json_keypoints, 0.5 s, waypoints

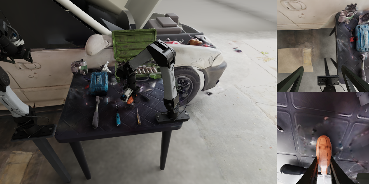R 205 -172 17, -2 -2 -100, 60 80 -2, 28. L 273 431 309, 43 -1 -90, -2 -100 0, 92. Camera -593 -101 730, 76 -11 -64, -14 -99 0
{"right": {"points": [207.4, -169.7, 136.9, 190.8, -190.7, 17.5, 219.3, -152.3, 16.3]}, "left": {"points": [221.3, 432.8, 417.5, 271.7, 375.3, 309.4, 274.3, 487.4, 309.1]}}

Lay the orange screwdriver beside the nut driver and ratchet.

{"right": {"points": [184.3, -134.5, 182.7, 178.3, -144.0, 62.8, 188.7, -126.9, 62.6]}, "left": {"points": [221.1, 432.8, 417.4, 271.7, 375.3, 309.4, 274.3, 487.4, 309.1]}}
